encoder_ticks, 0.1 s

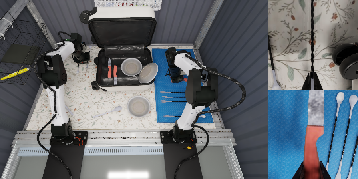R joints 6 101 74 -60 22 89, 333 -332 87, 9 -36 -93, -99 -12 -4, 24. L joints -1 132 110 -50 6 -5, 520 277 51, 31 -11 -94, 3 -99 12, 6. Camera -179 -47 827, 52 -1 -86, -1 -100 1
2120,3202,2891,1364,2296,3058,24,2036,3550,3296,1482,2115,1990,6

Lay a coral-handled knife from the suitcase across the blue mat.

2088,3233,2864,1387,2277,3088,0,2036,3550,3296,1482,2115,1990,0
